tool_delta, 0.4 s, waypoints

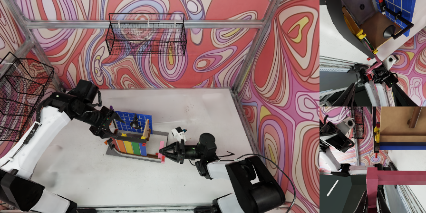R 9 696 329, -100 1 0, 1 100 0, 11. L -164 602 385, 63 77 7, 49 -47 74, 54. Camera 872, 0 77 64, 100 0 0

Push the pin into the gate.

R502496501500501499489 L500500500500500500499
